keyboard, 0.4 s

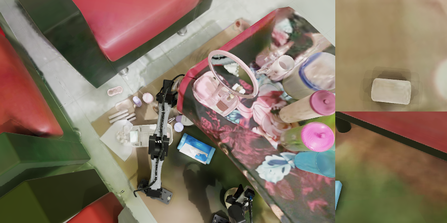R 353 996 -148, 35 53 77, 91 -1 -41, 0. L 45 1163 352, 30 91 28, 53 8 -84, 56. Camera 1222, 0 97 22, 100 0 0

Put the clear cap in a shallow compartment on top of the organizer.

L> d10 f29 w8 e1
